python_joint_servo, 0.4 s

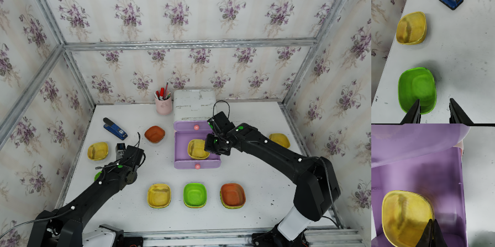R joints 35 97 79 -45 0 46, 335 -68 145, 37 26 -89, -12 -94 -33, 3. L joints -18 69 40 -37 -36 -23, 267 321 94, 47 46 -75, 31 -89 -35, 39. Camera -129 51 877, 64 -2 -77, -3 -100 0
right.servo_j([0.608, 1.692, 1.377, -0.792, -0.006, 0.804])
right.gripper.move(0.003)
left.servo_j([-0.314, 1.196, 0.699, -0.645, -0.631, -0.398])
left.gripper.move(0.039)

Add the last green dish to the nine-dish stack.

right.servo_j([0.612, 1.643, 1.626, -1.066, -0.018, 0.776])
right.gripper.move(0.000)
left.gripper.move(0.040)
